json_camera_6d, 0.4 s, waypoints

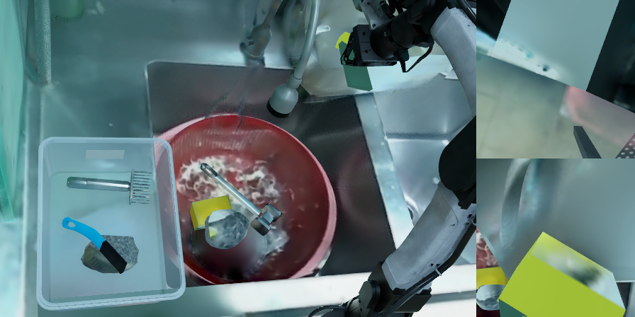R 216 -186 985, -37 13 92, 92 -9 38, 32. L -491 168 395, -45 2 89, 84 -33 43, 92. Camera 1175, 29 -44 -85
{"right": {"position": [0.216, -0.186, 0.985], "rotation": [-0.134, -0.987, 0.087, 0.919, -0.091, 0.385], "gripper": 0.032}, "left": {"position": [-0.491, 0.168, 0.395], "rotation": [-0.304, -0.944, -0.127, 0.841, -0.328, 0.431], "gripper": 0.092}}

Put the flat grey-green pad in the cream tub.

{"right": {"position": [0.225, -0.254, 1.037], "rotation": [0.011, -0.990, 0.139, 0.950, 0.054, 0.307], "gripper": 0.029}, "left": {"position": [-0.491, 0.168, 0.395], "rotation": [-0.302, -0.945, -0.127, 0.841, -0.327, 0.431], "gripper": 0.092}}
